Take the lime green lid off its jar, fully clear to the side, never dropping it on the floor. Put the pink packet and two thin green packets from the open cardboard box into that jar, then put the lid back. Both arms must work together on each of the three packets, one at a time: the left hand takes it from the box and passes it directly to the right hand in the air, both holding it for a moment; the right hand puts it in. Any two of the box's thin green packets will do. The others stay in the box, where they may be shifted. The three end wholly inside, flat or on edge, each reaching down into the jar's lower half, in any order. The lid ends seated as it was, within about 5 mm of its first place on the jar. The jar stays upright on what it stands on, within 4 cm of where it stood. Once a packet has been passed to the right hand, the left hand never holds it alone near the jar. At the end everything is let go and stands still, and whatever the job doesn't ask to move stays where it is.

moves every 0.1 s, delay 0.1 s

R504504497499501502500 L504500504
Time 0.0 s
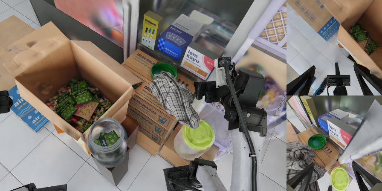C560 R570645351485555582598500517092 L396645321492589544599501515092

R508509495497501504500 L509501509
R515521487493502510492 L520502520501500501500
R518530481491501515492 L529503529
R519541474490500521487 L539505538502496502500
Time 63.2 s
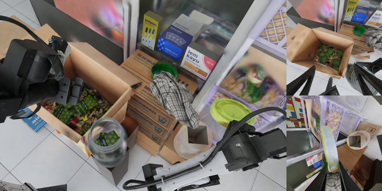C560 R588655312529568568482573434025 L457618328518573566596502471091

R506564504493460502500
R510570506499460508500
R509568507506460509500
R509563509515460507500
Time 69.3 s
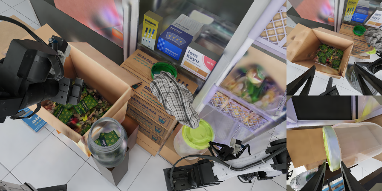C560 R596725317441535573520594471036 L457618328519573566596502471091

R515498485505497502506
R511495485507496504506
R508495488508496502506
R506495490508497501500
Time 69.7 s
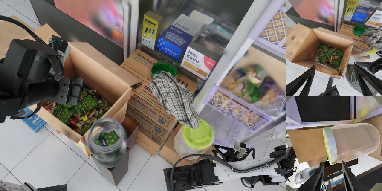C560 R601725313438530573516595474042 L457618328519573566596502471091

R502495494506497500500
R500496496504498499500
R499496497503499500500
R499495498
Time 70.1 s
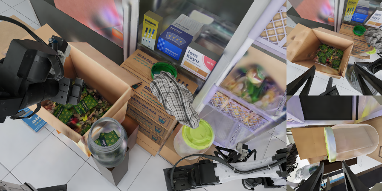C560 R603725312437527573517596479044 L457618328519573566596502471091

R499495498
R499495498
R499497498
hold
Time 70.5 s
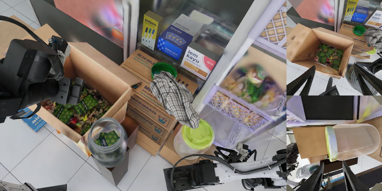C560 R603724311436526573516597480044 L457618328519573566596502471091

hold
hold
hold
hold
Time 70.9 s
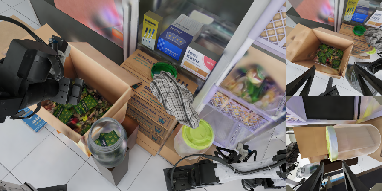C560 R602724311436525573516597481044 L457618328519573566596502471091

hold
hold
hold
hold
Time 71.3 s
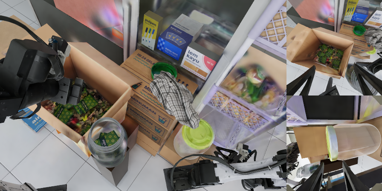C560 R602724311436525573516597481044 L457618328519573566596502471091

hold
hold
hold
hold
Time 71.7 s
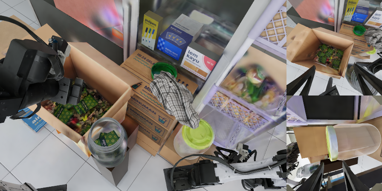C560 R602724311436525573516597481044 L457618328519573566596502471091

hold
hold
hold
hold
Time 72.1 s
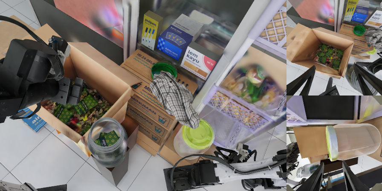C560 R602724311436525573516597481044 L457618328519573566596502471091

done
